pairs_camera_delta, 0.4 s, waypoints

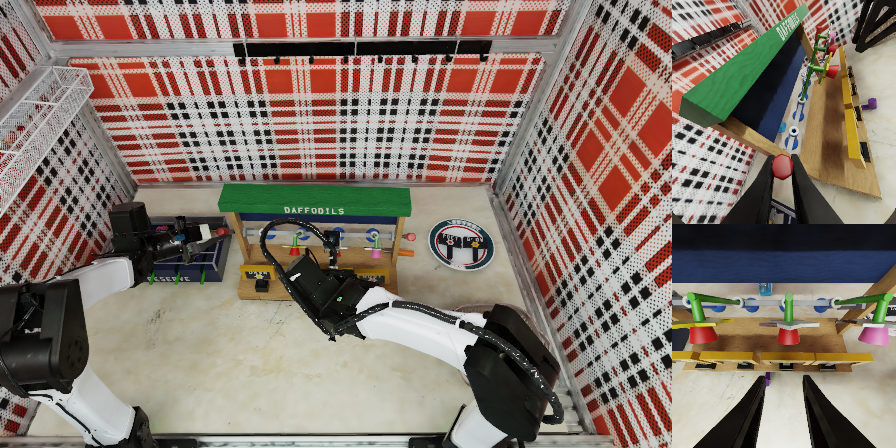R -7 111 829, 3 -19 98, 100 2 -3, 39. L -257 18 874, 86 -22 46, 26 96 -3, 19. Camera 877, -1 -64 -77

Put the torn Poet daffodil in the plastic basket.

R: position x=+4 y=-8 z=-5 rotation rx=+1.9 ry=+0.4 rz=+0.7 grip=+1 | L: position x=+0 y=+0 z=+0 rotation rx=+0.1 ry=+0.0 rz=+0.0 grip=-19
